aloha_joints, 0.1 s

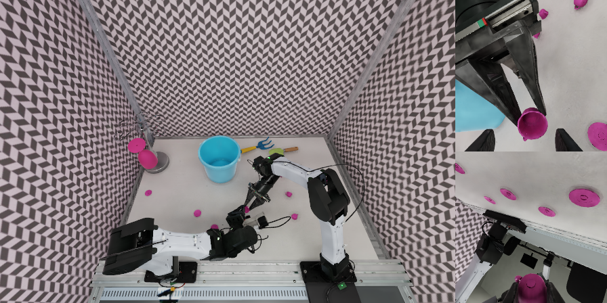R joints 32 119 90 -74 -54 41, 224 -5 121, -56 60 -57, -44 -80 -42, 25. L joints -78 80 33 7 -50 21, 192 11 138, 84 -34 -43, -54 -44 -72, 51. Camera -102 65 887, 64 2 -77, 0 -100 -2
[-1.361, 1.394, 0.584, 0.121, -0.869, 0.362, 0.55, 0.557, 2.078, 1.563, -1.300, -0.934, 0.723, 0.27]

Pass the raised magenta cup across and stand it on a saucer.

[-1.330, 1.436, 0.590, 0.167, -0.822, 0.394, 0.55, 0.557, 2.078, 1.563, -1.300, -0.934, 0.723, 0.20]
